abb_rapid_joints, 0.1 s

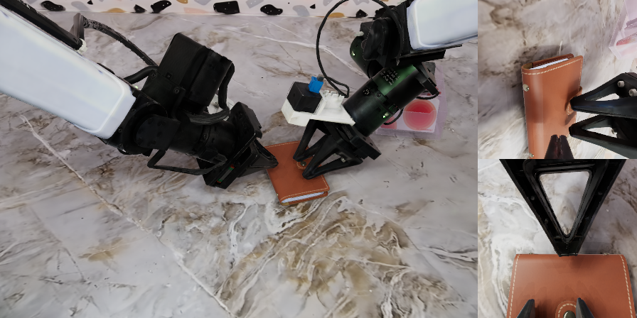R joints 17 122 79 -54 -46 -94, 308 -87 37, -27 67 -70, 94 33 -5, 32. L joints -40 106 51 10 21 -71, 298 -30 49, 28 -70 -66, 25 -61 75, 0. Camera -120 -14 517, 67 4 -74, 5 -100 -1
T_ROB_R: MoveAbsJ [17.5,122.1,79.0,-53.8,-45.9,-93.5], vmax, fine, tool0;
T_ROB_R: g_MoveTo 31.6;
T_ROB_L: MoveAbsJ [-39.8,106.1,50.8,10.1,20.9,-71.5], vmax, fine, tool0;
T_ROB_L: g_MoveTo 0.0;

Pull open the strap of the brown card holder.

T_ROB_R: MoveAbsJ [17.1,118.6,79.1,-54.7,-45.4,-93.3], vmax, fine, tool0;
T_ROB_R: g_MoveTo 32.4;
